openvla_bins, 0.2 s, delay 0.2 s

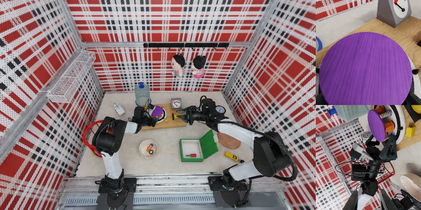R 127 57 795, -87 -4 48, 15 92 35, 31. L -36 81 953, 53 -17 83, 79 47 -40, 93. Camera 837, 1 -66 -75

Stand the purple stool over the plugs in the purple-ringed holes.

128 128 128 128 128 128 87 118 125 113 127 124 124 255
